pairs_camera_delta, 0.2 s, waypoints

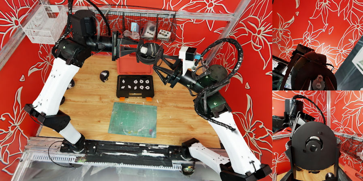R 87 -102 534, -85 -52 12, 50 -70 51, 59. L 2 -161 530, 99 4 13, 11 -83 -54, 20. Camera 897, 2 -54 -84

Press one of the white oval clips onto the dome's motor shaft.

R: position x=-1 y=+0 z=+2 rotation rx=-0.5 ry=+0.1 rz=-0.4 grip=-11 | L: position x=-10 y=+1 z=+3 rotation rx=+0.0 ry=+1.1 rz=+1.7 grip=+9
